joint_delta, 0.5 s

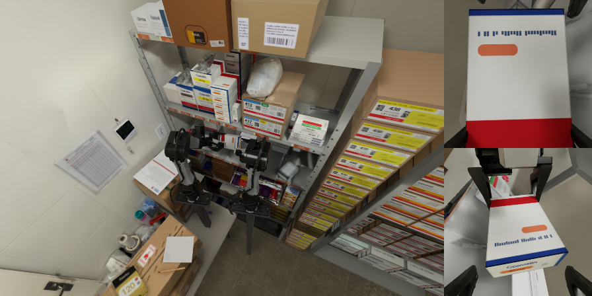R joints -7 100 23 54 -60 -76, 339 -61 130, 57 80 -20, 56 -20 81, 93. L joints 3 97 39 15 47 96, 381 64 117, 54 -70 -46, -62 3 -79, 86. Camera -394 -204 1078, 58 21 -78, 21 -97 -11

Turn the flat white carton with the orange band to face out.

R529527531530533532501 L500500500500499500496
